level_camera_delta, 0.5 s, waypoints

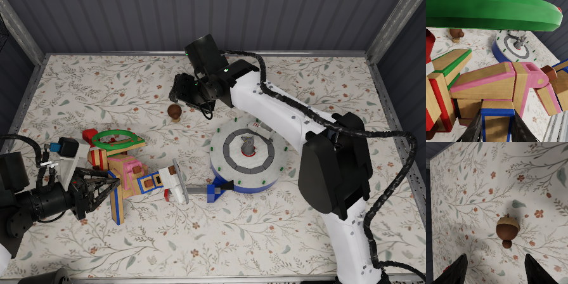R -71 594 463, -52 77 38, 83 55 2, 64. L -206 558 220, 74 43 52, 67 -41 -62, 31. Camera 709, 1 87 49, 100 -2 0

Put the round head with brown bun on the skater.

R497527495499497487501 L502496502502502499469
